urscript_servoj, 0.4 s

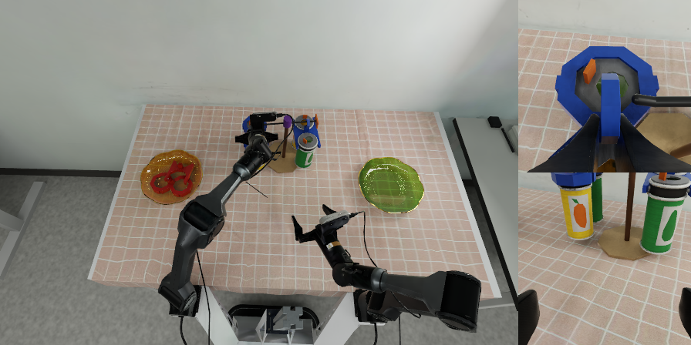R joints 68 71 -17 64 -48 -37, 243 -99 167, 87 36 -34, 38 -92 0, 101. L joints -31 120 -108 42 46 -58, 538 86 204, 76 10 -64, 11 -99 -2, 9. Camera -91 41 1034, 49 3 -87, 3 -100 -1
servoj([1.1792, 1.2444, -0.2911, 1.1106, -0.8371, -0.6409]) # right
rq_move(1) # right
servoj([-0.5356, 2.1028, -1.8928, 0.7314, 0.8013, -1.0181]) # left
rq_move(233) # left

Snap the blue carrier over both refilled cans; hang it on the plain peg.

rq_move(0) # right
servoj([-0.5356, 2.1010, -1.9006, 0.7326, 0.7971, -1.0184]) # left
rq_move(255) # left
